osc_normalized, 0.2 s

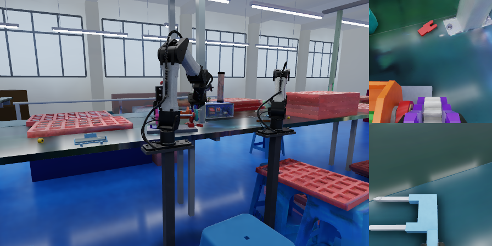R 432 -718 13, 78 -34 -53, -37 -93 5, 8. L 306 19 134, 69 -19 -70, -27 -96 -1, 35. Camera -882 649 288, 89 -42 -18, -43 -90 0

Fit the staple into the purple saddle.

[-0.008, 0.004, 0.036, 0.016, 0.006, 0.002, 1.00, 0.015, -0.009, 0.029, -0.027, -0.028, 0.013, 1.00]
